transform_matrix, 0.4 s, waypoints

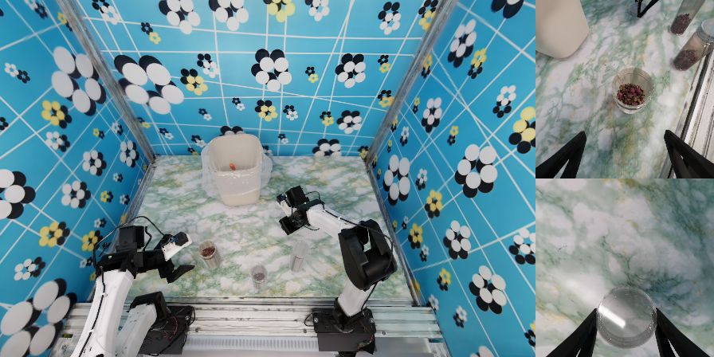R 336 -141 45, 28 19 -94, 57 -82 0, 63. L 170 229 128, 39 -59 -71, -85 -53 -3, 93. Camera -103 -50 899, 62 0 -78, 1 -100 0
right matrix: 0.771 0.573 0.277 0.336 0.540 -0.819 0.192 -0.141 0.337 0.002 -0.941 0.045; gripper: 0.063
left matrix: 0.362 -0.849 0.386 0.170 -0.615 -0.528 -0.586 0.229 0.701 -0.025 -0.713 0.128; gripper: 0.093

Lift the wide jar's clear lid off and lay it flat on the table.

right matrix: 0.764 0.579 0.284 0.336 0.542 -0.815 0.204 -0.145 0.350 -0.002 -0.937 0.039; gripper: 0.057
left matrix: 0.375 -0.851 0.368 0.165 -0.605 -0.525 -0.598 0.224 0.702 0.001 -0.712 0.133
